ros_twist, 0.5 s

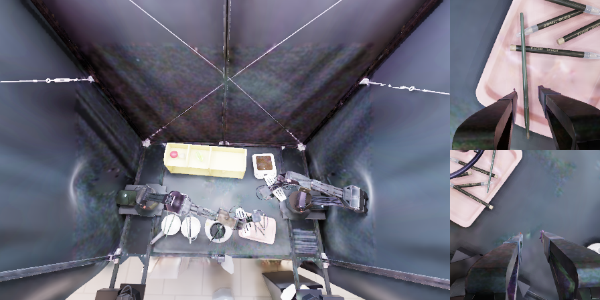R 11 -242 217, -18 31 -93, 86 51 0, 16. L -118 -154 51, 11 -44 -89, -96 -29 2, 20. Camera -216 3 1248, 44 -1 -90, 2 -100 2

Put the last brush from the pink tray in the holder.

right_twist: {linear: {x: 0.000, y: 0.000, z: 0.000}, angular: {x: 0.00, y: 0.00, z: 0.00}}
right_gripper: {position: 0.016}
left_twist: {linear: {x: 0.000, y: -0.002, z: -0.020}, angular: {x: -0.02, y: 0.00, z: -0.01}}
left_gripper: {position: 0.020}
